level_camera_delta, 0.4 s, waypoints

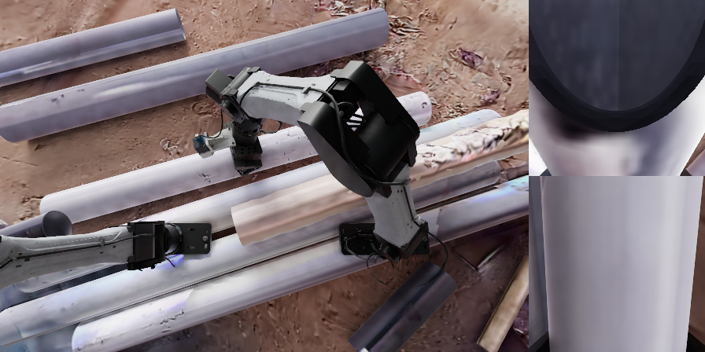R -71 650 158, -21 91 -36, -27 30 92, 89. L -550 518 -64, 14 99 3, -34 2 94, 70. Camera 707, -1 99 17, 100 1 0

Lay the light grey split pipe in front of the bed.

R495474492500501507483 L517506447500505507484
